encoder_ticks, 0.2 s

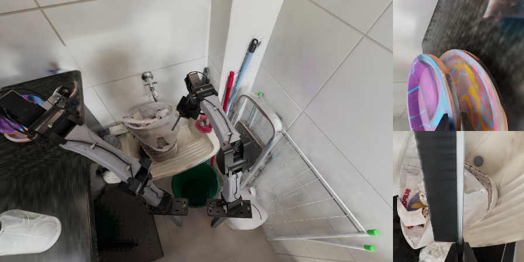R joints 25 106 112 -70 -20 49, 368 88 257, 22 49 -84, -27 -80 -53, 6. L joints 71 95 138 -73 17 80, 177 505 478, 54 67 -50, -3 -58 -82, 12. Camera -150 3 939, 53 1 -85, 3 -100 0
2336,3258,3326,1254,1823,2606,6,2851,3133,3617,1217,2239,2955,12

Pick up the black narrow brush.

2346,3293,3403,1278,1777,2551,0,2861,3119,3634,1156,2278,2972,0
